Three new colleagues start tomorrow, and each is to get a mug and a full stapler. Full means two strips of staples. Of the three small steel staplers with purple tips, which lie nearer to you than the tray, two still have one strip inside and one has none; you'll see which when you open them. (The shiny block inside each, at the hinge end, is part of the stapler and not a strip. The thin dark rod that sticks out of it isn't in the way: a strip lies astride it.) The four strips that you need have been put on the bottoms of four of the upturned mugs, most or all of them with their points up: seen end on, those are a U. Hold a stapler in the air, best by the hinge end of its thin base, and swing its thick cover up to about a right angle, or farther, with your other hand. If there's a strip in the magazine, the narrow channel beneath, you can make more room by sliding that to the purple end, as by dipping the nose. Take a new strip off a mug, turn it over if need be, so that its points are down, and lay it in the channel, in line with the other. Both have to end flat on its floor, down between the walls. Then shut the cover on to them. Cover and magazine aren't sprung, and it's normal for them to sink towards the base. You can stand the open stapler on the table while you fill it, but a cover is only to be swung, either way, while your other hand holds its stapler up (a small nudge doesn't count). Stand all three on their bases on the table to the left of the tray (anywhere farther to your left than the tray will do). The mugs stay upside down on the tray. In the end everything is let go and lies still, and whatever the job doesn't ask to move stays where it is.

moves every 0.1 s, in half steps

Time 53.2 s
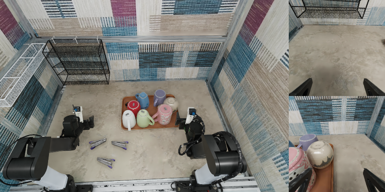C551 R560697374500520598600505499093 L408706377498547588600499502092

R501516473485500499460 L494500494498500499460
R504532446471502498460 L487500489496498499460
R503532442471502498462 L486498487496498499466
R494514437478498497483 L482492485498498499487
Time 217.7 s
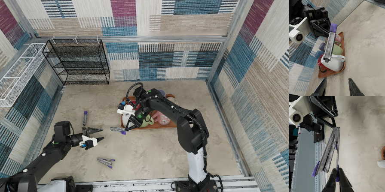C551 R477685340435564459510561579006 L448689338588529537505571430039

L514428513542516495500
L514428515542516495500
L514428515540514495500
L514428513540514495500
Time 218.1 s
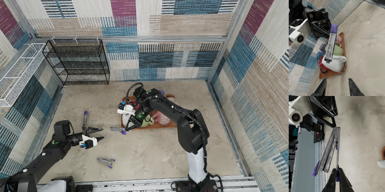C551 R477685340435564459510561579006 L448687338589528536504573432039

L513436513538514494500
L509448510533510497500
L505462510526506498500
L502476507519502500500
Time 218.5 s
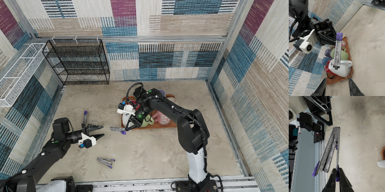C551 R477685340435564459510561579006 L450682338591523534503579439039

L499486508513500500500
L498492506508500501500
L498498506
L499502504
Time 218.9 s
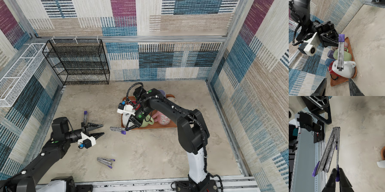C551 R477685341435564459510560579006 L450680339592520535503583444039

L499504504
L499504502
L499504502
L497504501
L497504501
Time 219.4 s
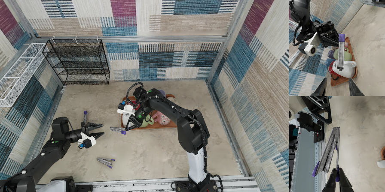C551 R477685340435564459510560579006 L450680339592520535503583445039

L497504501
hold
hold
L510506501497504501500
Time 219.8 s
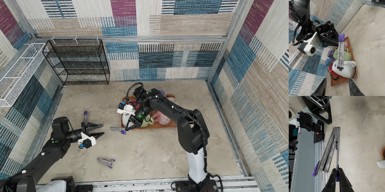C551 R477685340435564459510560579006 L450680339592520534502583444039

L522508503497510501500
L533510507497516503500
L537510509499518504500
L532508507501514503500
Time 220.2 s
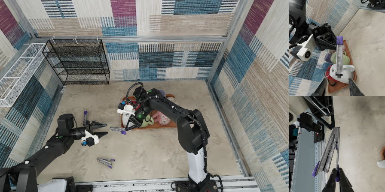C551 R477685340435564459510560579006 L454681340594522527498582442039

L526508505501512503500
L522506503501510503500
L521502505501508503500
L516502503502506501500
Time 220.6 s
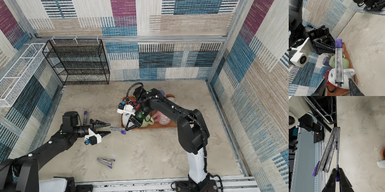C551 R477685340435564459510560579006 L458682341595523520493581442039

L515506501499506502500
L513506505
L518504504500506500500
L516506503499506502500
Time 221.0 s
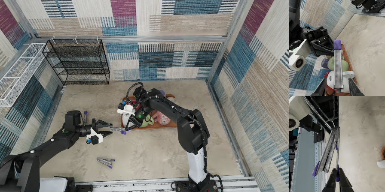C551 R477685340435564459510560579006 L460682341596523518491581442039

L511504504
L505500504
L502502501500500500460
L503504499500500500460
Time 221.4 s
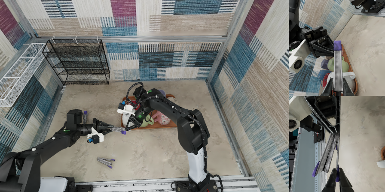C551 R477684341435564459510560579006 L461683342596523516490581442016

L503504499500500500483
L503502499500500500485
L503502499500500500485
L503502499500500500485
hold
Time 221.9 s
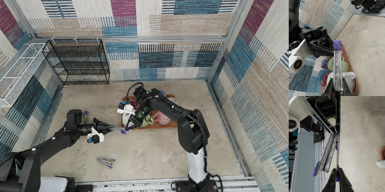C551 R477684341435564459510560579006 L461683342596523516490581442016

hold
L501502496
L501502496
L499502497
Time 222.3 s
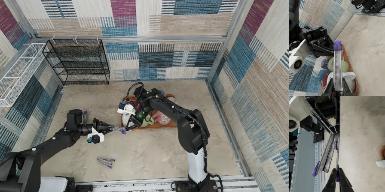C551 R477685341435564459510560579006 L462683342596523516490581442016

hold
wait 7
R499502502500500500514
R499502502500500500509
R500502500500500500505
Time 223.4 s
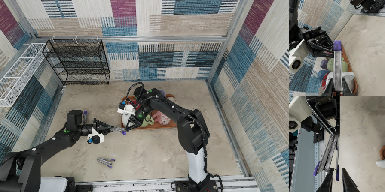C551 R477685341435564459510560579017 L462683341596524516490581442016

R498502499
L501496503
L501496503
L501496503
L501496503
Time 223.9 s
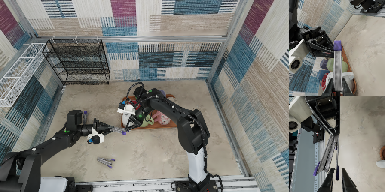C551 R477685341435564460510560579015 L462683341596524516490581442016

L501496503
R514488507502506501500 L499496502
R530474517505510504500
R539460522510508508500
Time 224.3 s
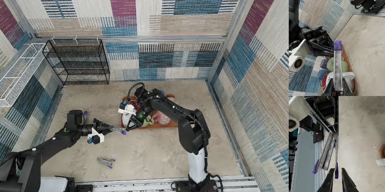C551 R478685341435564460511561579015 L462683342596523516490581442016

R543446530515506512500
R535454521525504519515 L501502498491498501490
R527466507535502527515 L502504494480494502490
R520474496543502534508 L506506489466490501490
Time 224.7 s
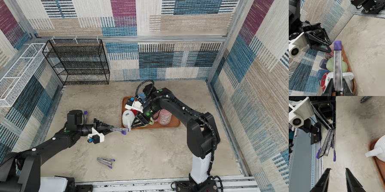C551 R486681344428563470513553584029 L462683341596524516491579439016

R512470502550502538500 L507508486455488501490
R507468509553502542500 L507512481449486501490
R505468510553502544500 L507516481444486502490
R506468506551502543500 L507516481442484503490
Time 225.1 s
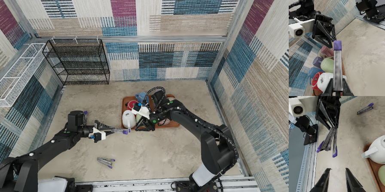C551 R490681341419557485509537593029 L464683339595527515494564423016

R506466506551502543500 L507516481442484503490
R509462505553502544500 L506516483442484503490
R509460505553502544500 L504514482442484501490
R510458501551502543500 L506512483442484501490
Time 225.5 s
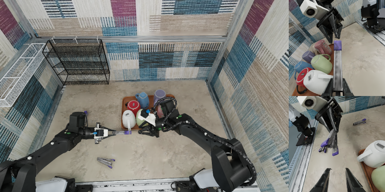C551 R494682338411545498507518598029 L465684336594531513499542409016

R510456501551504541500 L506510483444484502490
R510466497546502537500 L506508483446486503490
R508472494541502533500 L505508485446486503490
R502472501531500526500 L503504491461488501490
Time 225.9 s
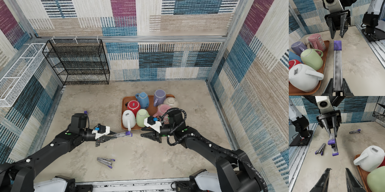C551 R496683336405532506508504600029 L466685333593534510505516401016

R490474505521496518500 L503498497472490501490
R480472508514492513500 L504494501481492500490
R475482504507492509500 L504494501485494501490
R476494502502492505500 L504494501489496502490
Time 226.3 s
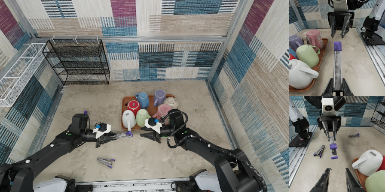C551 R495682336404528507507499600029 L467685332593535510508506400016

R474494502503490503500 L502494501491496501490
R476492502503492503500 L501492503491496501490
R475490504505492504500 L503490503494496500490
R475486504507492505500 L503490503494498500490
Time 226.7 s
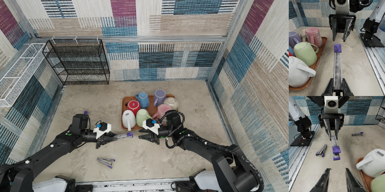C551 R493685334404529502503503600029 L467686331593536509510498401016

R480482508506494506500 L502490505
R483478511508496507500 L502490507
R486476510508496507500 L502490507
R488476511508496507500 L502490507
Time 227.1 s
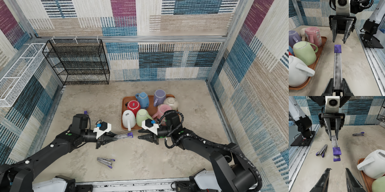C551 R492686334404529501502503600029 L467685332593536508510496401016

R489478509508496507500 L500492506
R488478511509496505500 L501496504
R489480507507498505500
R492486504505498504500
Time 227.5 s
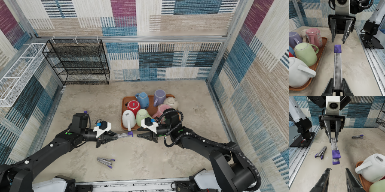C551 R491683336404527501501500600029 L467684332593536509511497401016

R497496501
hold
hold
hold
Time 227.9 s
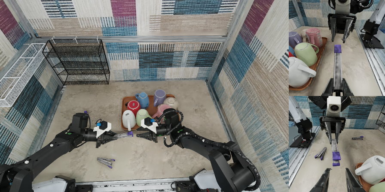C551 R490683336403526501500499600029 L467685332593536509511497401016

hold
R487500500496496499500
R473498497494492498500
R461500495494490498500
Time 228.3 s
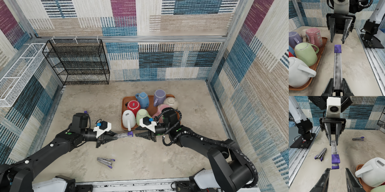C551 R488682336403526498498499600029 L467685332593536509510497401016

R463502491492490497500
R468506493492492497500
R475504498494494498500
R480504497494494498500
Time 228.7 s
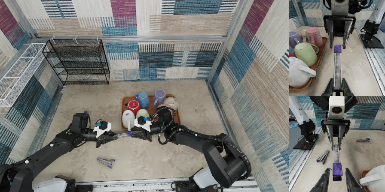C551 R483683335404527492493502600029 L467685332593536509510497401016

R482504498497496497500
R482506496497494497500
R481508493497494497500
R485510495497496497500
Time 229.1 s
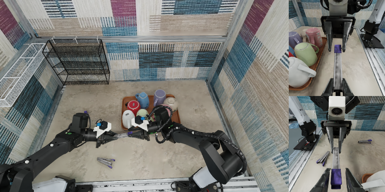C551 R480683335404527490490503599029 L467685332593536509510497401016

R492510493
R497506497
R498504499499500497495
R498504499499500497495
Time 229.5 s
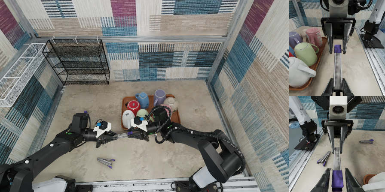C551 R479683335404527489489503599026 L467685332593536509510497401016

R498504499499500497495
R499506497499500497495
R501506498497500497495
R501506498499500497495
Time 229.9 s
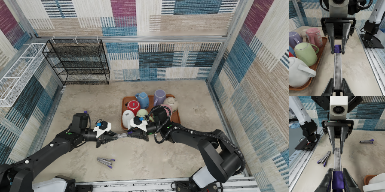C551 R479683334405527488489504599019 L467685332593536509510497401016

R502504501498500499495
R502504501500500500495
R500502500500500500495
R502502501500500500495
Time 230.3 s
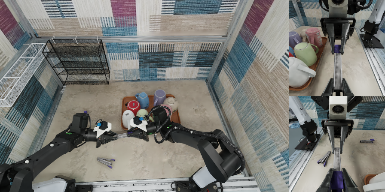C551 R479683334405528488489504599017 L468685332593536509510497401016

R500502500500500500495
R502502501500500500507
hold
hold
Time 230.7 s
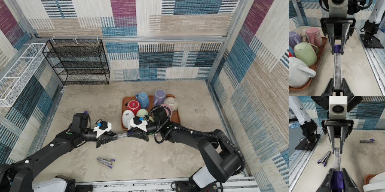C551 R479683334405528488489504599017 L468685332593536509510497401016

hold
R499494497497498497500
R497486497494498494500
R485462499499498497500
R474440502503500503500
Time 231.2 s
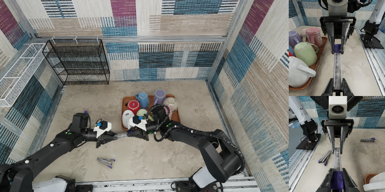C551 R479683335405530487488506599017 L467685332593536509511496401016

R457420502508500513500
R444402502513500524500
R432400495513500530500 L503498497
R425406491512500534500 L504496495
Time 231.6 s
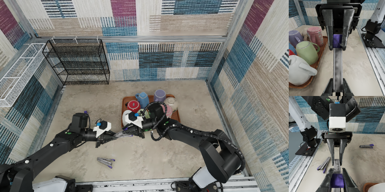C551 R472675335404525487488504599017 L467685333592537510512498401016

R427430490505500529500 L506496496
R434452494500502523500 L503496497
R446464496499504521500 L503496497
R457474496499504516500 L503494497
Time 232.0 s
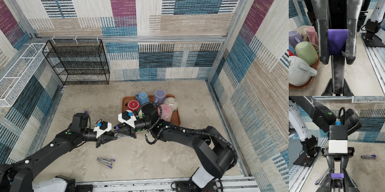C551 R464670333402516486486503599017 L467685333592537510511498401016

R463480496500504513500 L503494497
R470482496499504510500 L501496496
R472486497499502508500 L501496498
R472488497500502506500 L501496498
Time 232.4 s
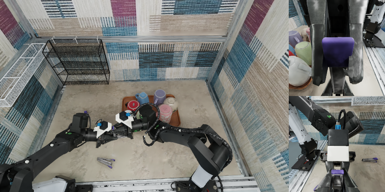C551 R460670333402513486487504599017 L467685332592537509511498401016

R470490494500502506500 L501496498
R472492495498502506500 L501496498
R480490495498504506500 L501496498
R484490497
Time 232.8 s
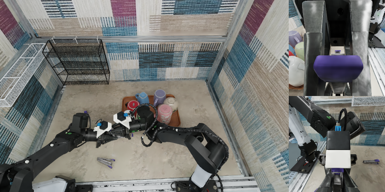C551 R458670332402511486486505599017 L467685332593537509511497401016

R489490496
R491490497
R491492497
R490492499
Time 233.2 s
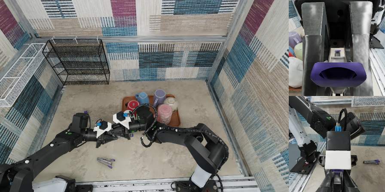C551 R457670332402511486487505599017 L468685332593536509510497401016

R492492499
R496492501
R498492499
R500494500
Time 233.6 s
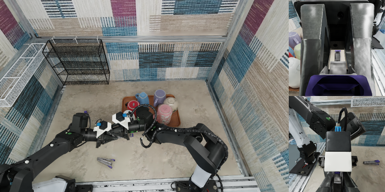C551 R456670332401510487487505599017 L468684332593535508510497401016

R500494500
R500494500 L497504501
R500496500 L499504502
R500496500 L499504502
R500496500 L499504502
L497504501
L499504502
L499504502
L499504502
L497504501
L499504502
R500496500502500501514 L499504502
